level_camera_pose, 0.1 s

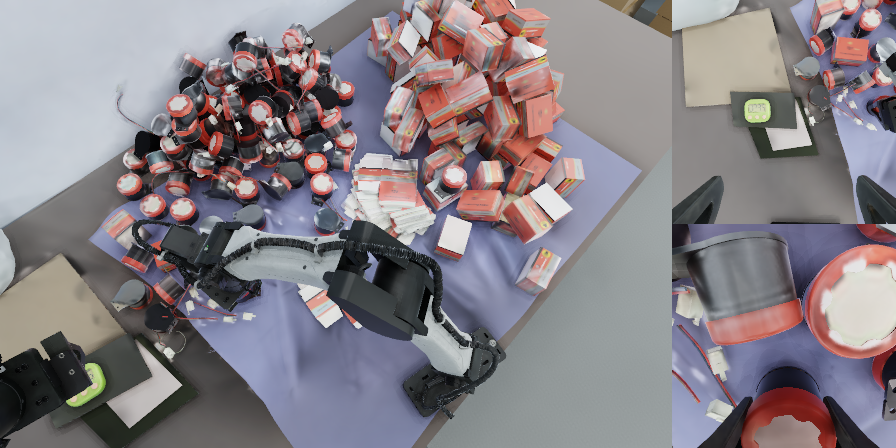R -196 764 231, -14 98 10, 60 0 80, 50. L -355 501 41, -26 89 38, 85 2 53, 94. Camera 800, 0 90 43, 100 0 0
R451691308486598510560500580050 L411625260474589538585502553094

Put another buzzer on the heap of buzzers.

R451693309485598512560499580044 L411625260474589538585501553094
